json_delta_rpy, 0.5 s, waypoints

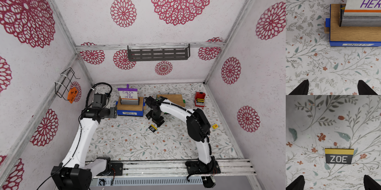R 288 -12 69, -6 13 -99, -71 -70 -5, 83. L 299 278 222, 56 -5 -83, -9 -100 0, 72. Camera -115 52 888, 64 1 -77, -2 -100 -3

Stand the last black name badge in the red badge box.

{"right": {"position": {"x": -6.3, "y": -4.8, "z": -6.1}, "rotation": {"roll": -1.9, "pitch": 1.9, "yaw": -0.1}}, "left": {"position": {"x": -0.8, "y": 0.8, "z": 7.2}, "rotation": {"roll": 0.0, "pitch": -1.0, "yaw": 0.1}}}
